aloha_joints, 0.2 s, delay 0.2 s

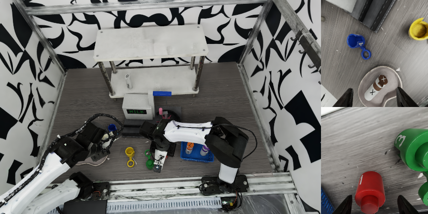R joints 59 102 64 -51 0 -104, 157 -40 44, 1 1 -100, 28 96 1, 66. L joints -38 47 40 -59 -15 30, 173 223 140, 46 -4 -89, -80 -45 -40, 61. Camera -144 -34 933, 53 -1 -85, -5 -100 -2
[-0.671, 0.816, 0.705, -1.037, -0.256, 0.519, 0.64, 1.030, 1.773, 1.112, -0.894, 0.004, -1.823, 0.69]

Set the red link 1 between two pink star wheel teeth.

[-0.671, 0.816, 0.705, -1.037, -0.256, 0.519, 0.65, 1.030, 1.787, 1.086, -0.877, 0.009, -1.823, 0.69]
